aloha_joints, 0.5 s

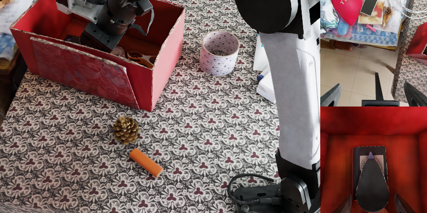R joints 38 117 80 -22 -12 -23, 366 23 41, 26 48 -84, 89 -45 3, 59. L joints 12 76 98 -84 5 11, 270 356 302, 47 2 -88, 1 -100 -1, 92. Camera -170 -71 555, 58 -5 -82, -9 -100 0
[0.214, 1.329, 1.705, -1.470, 0.092, 0.195, 1.00, 0.662, 2.046, 1.391, -0.385, -0.203, -0.394, 0.64]

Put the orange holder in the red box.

[0.214, 1.329, 1.705, -1.470, 0.092, 0.195, 1.00, 0.668, 2.047, 1.410, -0.388, -0.167, -0.386, 0.64]
